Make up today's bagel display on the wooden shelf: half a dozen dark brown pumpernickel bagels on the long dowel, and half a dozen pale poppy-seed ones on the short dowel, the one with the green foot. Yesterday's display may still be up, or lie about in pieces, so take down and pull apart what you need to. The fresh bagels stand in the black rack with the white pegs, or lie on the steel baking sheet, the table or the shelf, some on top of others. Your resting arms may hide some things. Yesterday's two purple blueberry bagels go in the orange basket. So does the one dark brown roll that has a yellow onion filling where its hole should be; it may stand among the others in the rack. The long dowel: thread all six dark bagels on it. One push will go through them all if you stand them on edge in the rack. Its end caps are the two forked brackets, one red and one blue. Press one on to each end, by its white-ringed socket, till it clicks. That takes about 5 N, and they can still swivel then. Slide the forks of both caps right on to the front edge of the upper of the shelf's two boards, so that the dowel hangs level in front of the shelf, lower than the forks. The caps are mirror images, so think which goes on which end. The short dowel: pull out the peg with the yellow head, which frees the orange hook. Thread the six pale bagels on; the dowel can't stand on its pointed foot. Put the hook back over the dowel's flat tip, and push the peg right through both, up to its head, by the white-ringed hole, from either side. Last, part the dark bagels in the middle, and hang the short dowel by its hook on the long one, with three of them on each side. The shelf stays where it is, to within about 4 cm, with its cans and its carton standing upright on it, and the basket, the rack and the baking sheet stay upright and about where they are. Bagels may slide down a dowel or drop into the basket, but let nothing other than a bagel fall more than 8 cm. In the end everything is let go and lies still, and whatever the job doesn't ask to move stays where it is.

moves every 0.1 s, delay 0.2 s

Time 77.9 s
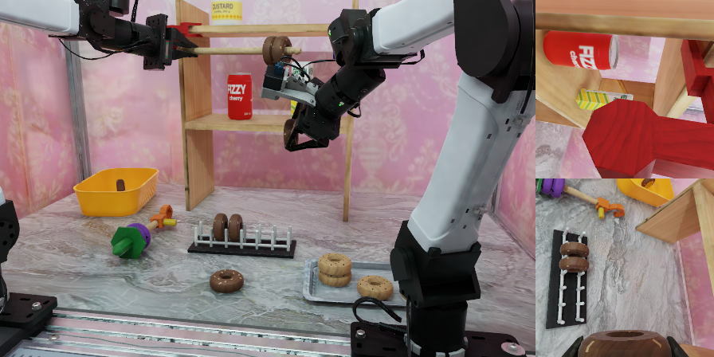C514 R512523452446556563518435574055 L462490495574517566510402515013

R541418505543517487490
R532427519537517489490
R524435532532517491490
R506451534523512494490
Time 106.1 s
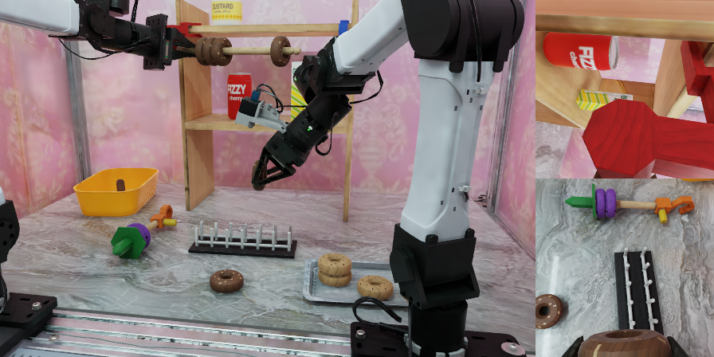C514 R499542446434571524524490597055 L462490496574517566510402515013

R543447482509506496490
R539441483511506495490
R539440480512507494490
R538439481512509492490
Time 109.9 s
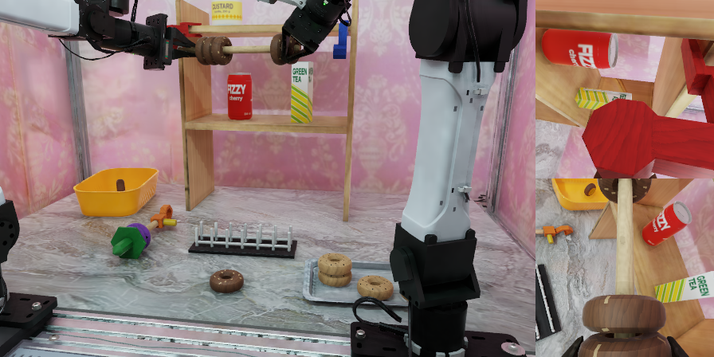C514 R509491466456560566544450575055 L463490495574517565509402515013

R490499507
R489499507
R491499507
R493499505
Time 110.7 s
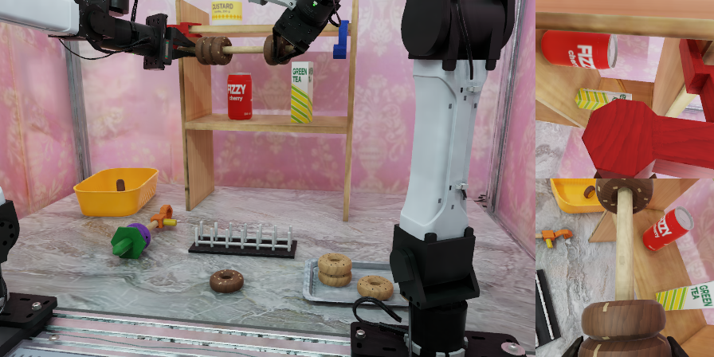C514 R506491468456561566544450575055 L463490495574517565509402515013

R496498503
R497498502
R498498501
R498498500
R499498500
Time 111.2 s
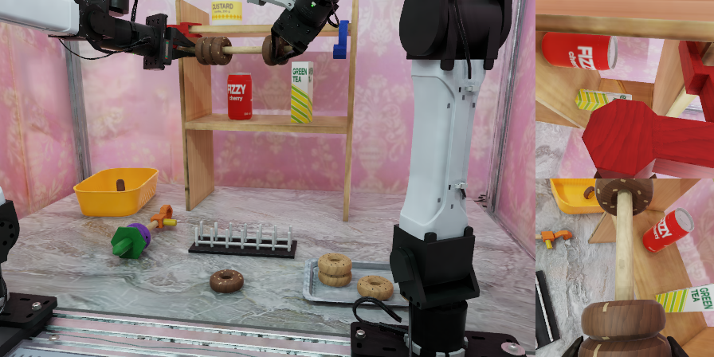C514 R505491469456561566544450575055 L462490496574517566509401514013

R499498500
R499498500
R499498500
R499498500
R499498500
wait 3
R499499500500499501520
R499499500500499501520
R500500499500500500514
R503508498497501498500 L500497500
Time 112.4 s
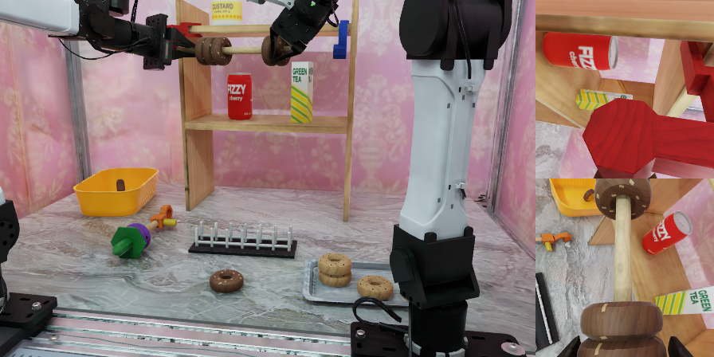C514 R504489470453557567544449574073 L462491496573518565510402515013

R505511497496502497500 L501497500
R505511497496502497500 L501496500
R511505487495502497500 L500497500
R516500478494501497500 L501497500
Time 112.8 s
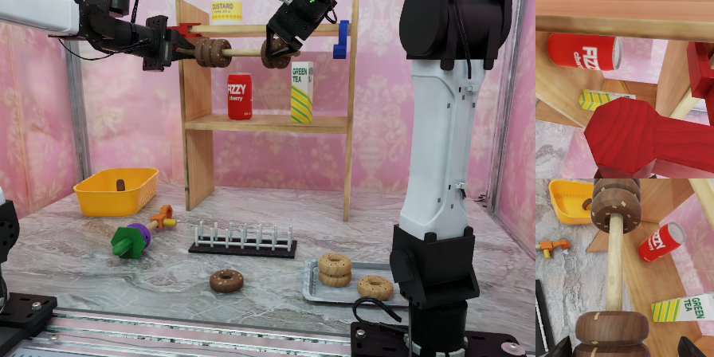C514 R504489470453557567544449574074 L462491496573518566511402516013

R521492466494501496500 L501497500
R523483458495500496500 L501497500
R516494447492497492500 L501497500
R508512440487494488500 L501497500
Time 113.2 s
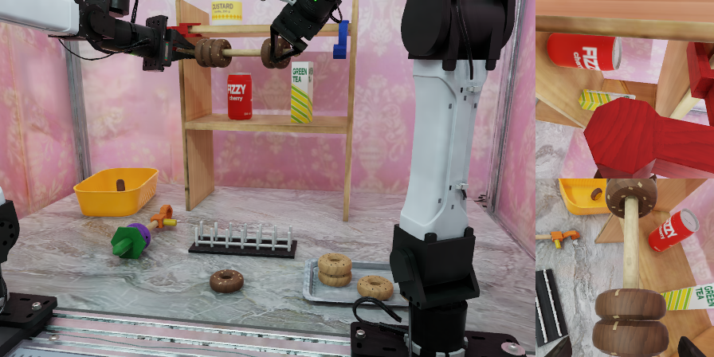C514 R507488463455562564543453577074 L462491496573518566511402515013

R492540450481491483500 L500498500
R479558463479489480500
R472571480480489478500
R471580491480490476500
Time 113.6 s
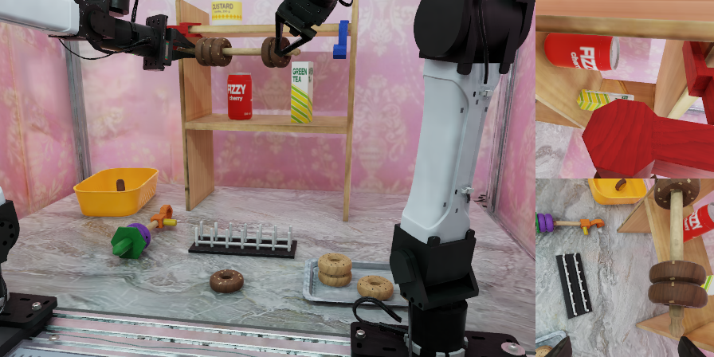C514 R504491447456573552532459585074 L462490496573517566510402515013

R472582493483491475500
R473578491486491476500
R476574485488490476500
R477571484490489477500
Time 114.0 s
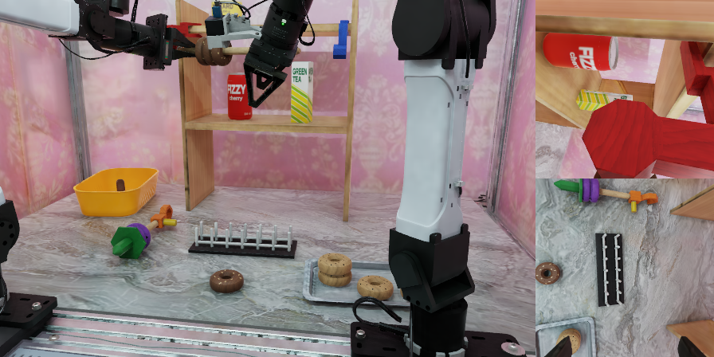C514 R492516443470591530511472595074 L462490496573517566510402515013

R480572480492489476500
R483573476492488475500
R488573471493487474500
R493571468494487473500
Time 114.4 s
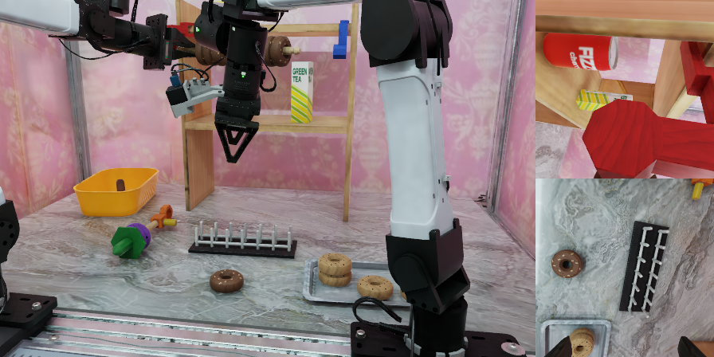C514 R482538435488598516492483598074 L462490496573517566510402515013

R501566466495487474500
R505560467496488475500
R510546473497490479500
R512536479498492482500
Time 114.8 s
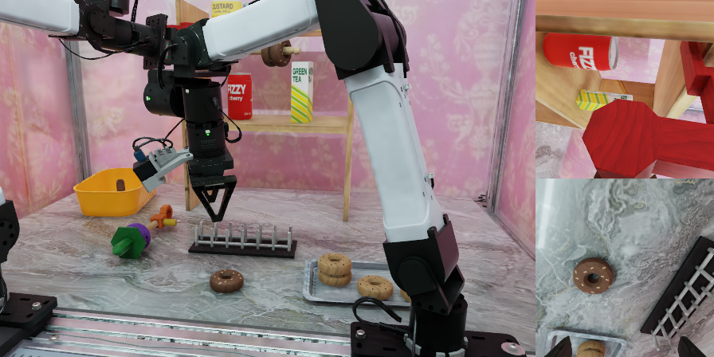C514 R477559424508599510473493596074 L462490496573517566510402515013

R513522488499496487500
R514512495499498490500
R514507498499499492500
R514506498499500492500
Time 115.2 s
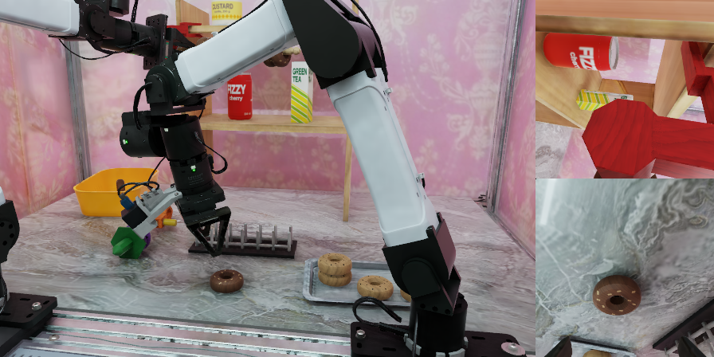C514 R477567419516598510466496594074 L462490496573517566510402515013

R514506498499500492500
R514506497499500493500
R513506497498499493500
R511504496498500494500
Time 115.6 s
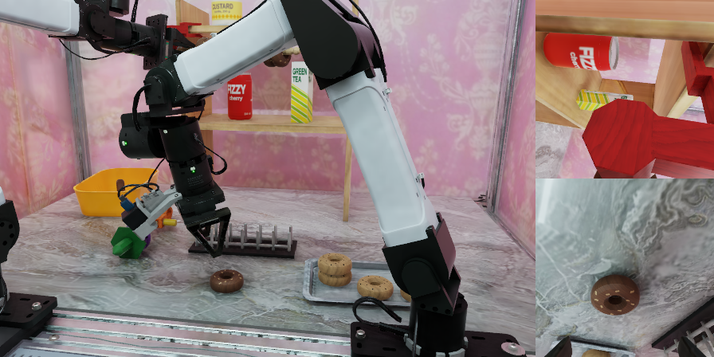C514 R477567419518598511466496594074 L462490496573517566510402515013

R507502498498500496500
R504500499
R502499500
hold
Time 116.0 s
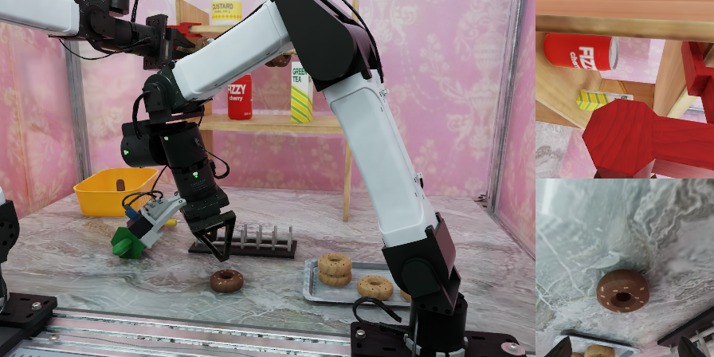C514 R480568418523597509466499594074 L462490496573517566510402515013

hold
hold
R499512502501496501495
R498524505502493500496
R501533506502493500500
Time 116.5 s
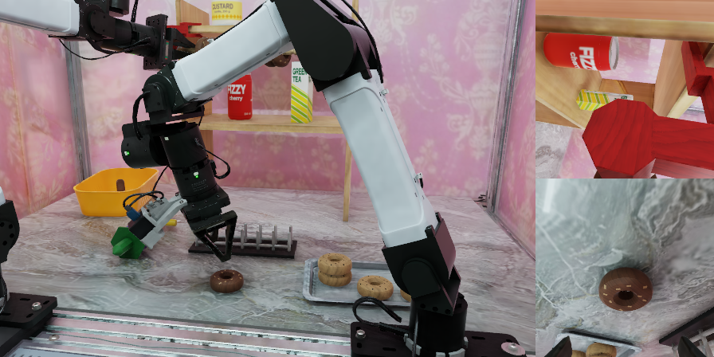C514 R480569418524597509466500594072 L462490496573517566510402515013

R501536508502495501500
R502531507502497502500
R502525506501498502500
R499514507
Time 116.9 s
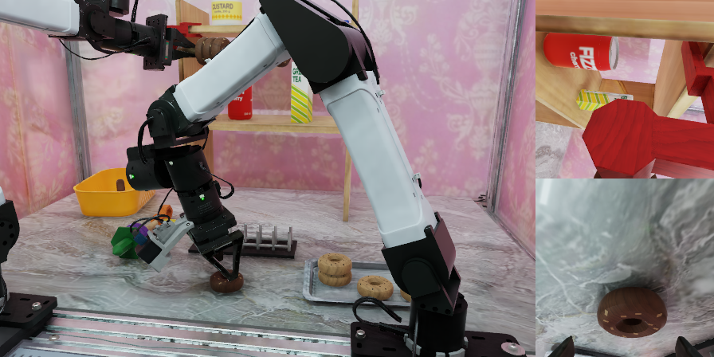C514 R484579418527596509461502592070 L462490496573517566510402515013

R496508506
R496504505
R497503504
R498503503
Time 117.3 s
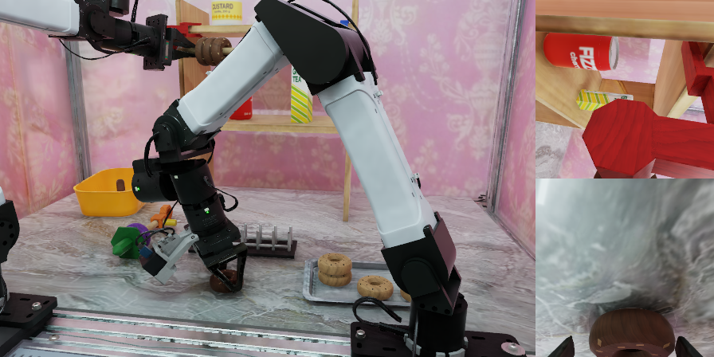C514 R484582418525596510461501592070 L462490496573517566510402515013

R499503503
R499503502
R500502501
hold
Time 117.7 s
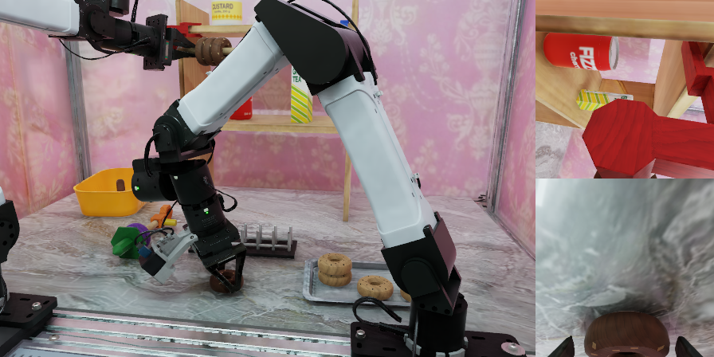C514 R483582419524596511460500592070 L462490496573517566510402515013

hold
hold
hold
R500500500500500500473
